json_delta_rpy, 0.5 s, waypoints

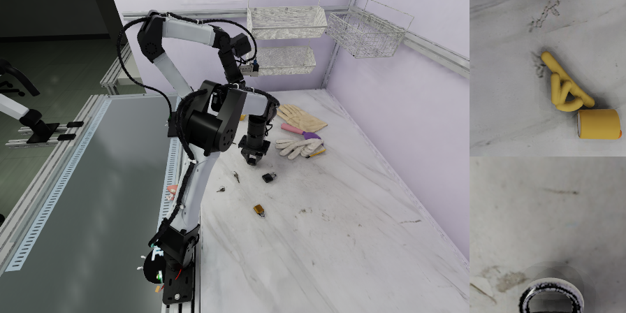R 246 18 25, -3 -5 -100, 89 -46 -1, 32. L 235 367 122, 32 5 -94, 14 -99 -1, 64. Camera 126 -501 615, 7 68 -73, 99 -10 0

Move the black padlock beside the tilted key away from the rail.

{"right": {"position": {"x": 3.7, "y": -9.6, "z": 27.4}, "rotation": {"roll": 1.5, "pitch": -1.3, "yaw": -0.6}, "grip": 0.23}, "left": {"position": {"x": 0.0, "y": 0.0, "z": -0.1}}}
